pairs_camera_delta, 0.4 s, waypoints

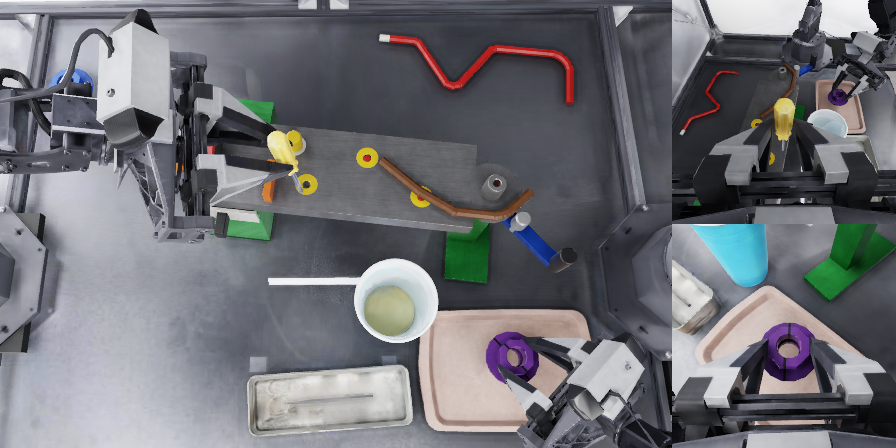R 218 159 710, -55 -33 77, 71 -67 22, 40. L -50 -59 516, 89 4 46, 10 96 -27, 17. Camera 794, -1 -29 -96

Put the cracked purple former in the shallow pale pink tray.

R: position x=+4 y=-3 z=+22 rotation rx=+2.0 ry=-0.3 rz=-0.4 grip=-11 | L: grip=-17
